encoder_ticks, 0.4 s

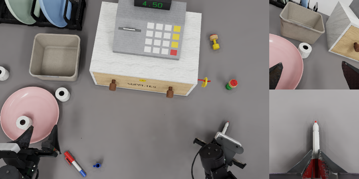R joints 24 66 13 3 33 37, 261 -299 19, 68 -32 -65, -43 -90 0, 9. L joints -5 13 9 -14 5 -24, 242 270 127, 93 -13 -35, 2 -92 40, 86. Camera 160 5 907, 28 0 -96, 6 -100 2
2317,2801,2198,2087,2428,2471,9,1989,2198,2154,1885,2103,1779,86

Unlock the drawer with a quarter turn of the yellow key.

2305,2817,2176,2143,2422,2446,28,1989,2198,2154,1885,2103,1779,86
